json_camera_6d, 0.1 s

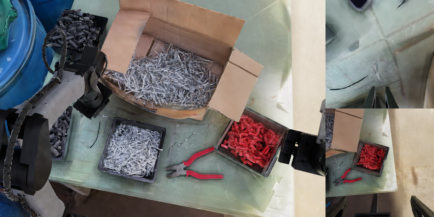R 290 80 596, 11 -6 99, 97 23 -10, 93. L -194 0 916, 1 31 95, 60 -76 24, 17. Camera 896, 0 -39 -92
{"right": {"position": [0.290, 0.080, 0.596], "rotation": [0.226, -0.971, -0.081, 0.968, 0.233, -0.098], "gripper": 0.093}, "left": {"position": [-0.194, 0.000, 0.916], "rotation": [-0.802, -0.564, 0.196, 0.597, -0.765, 0.242], "gripper": 0.017}}

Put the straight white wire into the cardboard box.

{"right": {"position": [0.290, 0.080, 0.596], "rotation": [0.226, -0.971, -0.081, 0.968, 0.233, -0.097], "gripper": 0.093}, "left": {"position": [-0.194, 0.005, 0.916], "rotation": [-0.803, -0.560, 0.202, 0.595, -0.761, 0.258], "gripper": 0.017}}
